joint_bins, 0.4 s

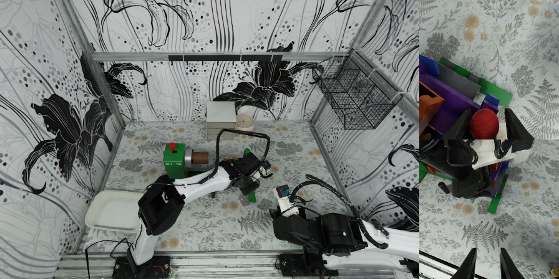R joints 81 43 48 -70 39 54, 129 -168 201, 68 23 -70, 31 -95 -1, 30. L joints -56 115 90 -33 4 6, 279 -118 110, 28 -46 -84, -89 -45 -4, 38. Camera -125 60 884, 64 -1 -77, -1 -100 0

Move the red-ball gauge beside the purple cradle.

128 128 128 128 128 128 78 129 119 138 108 129 129 100
